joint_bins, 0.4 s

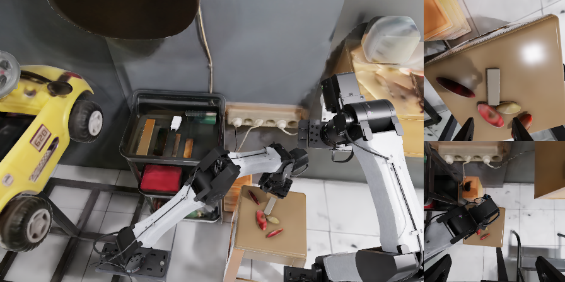R joints 17 76 98 -84 8 13, 271 -214 317, 48 1 -88, 3 -100 0, 95. L joints -53 155 127 -59 0 -31, 313 -142 -65, 4 -4 -100, -38 -93 2, 42. Camera -215 -20 920, 60 11 -79, 13 -99 -3

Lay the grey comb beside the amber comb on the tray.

128 128 128 128 128 128 255 128 129 130 127 128 128 115
